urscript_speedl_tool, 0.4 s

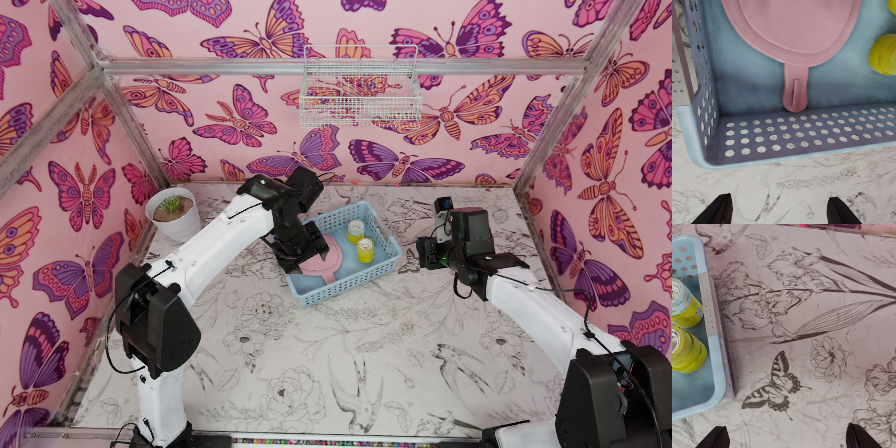R 221 665 460, -12 70 71, 99 1 17, 65. L -62 655 405, 24 97 6, 87 -25 42, 55. Camera 815, -1 79 62, 100 1 0

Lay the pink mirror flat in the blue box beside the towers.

halt
